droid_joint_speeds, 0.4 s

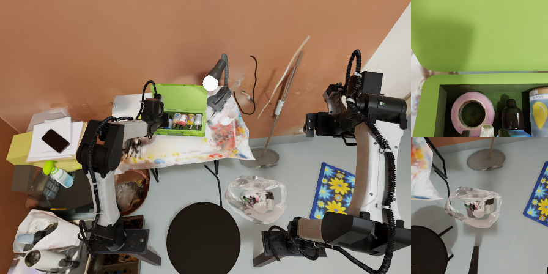R joints -14 76 98 -83 -6 -10, 274 -361 312, 47 -1 -88, -4 -100 -1, 94. L joints -12 121 73 8 -6 -6, 541 214 57, 77 -5 -64, -6 -100 1, 21. Camera -136 -17 855, 57 2 -82, 2 -100 -2

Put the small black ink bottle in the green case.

[0.00, 0.00, 0.00, 0.00, 0.00, 0.00, 0.00, 0.01, 0.02, -0.01, 0.03, 0.00, 0.00, 0.87]
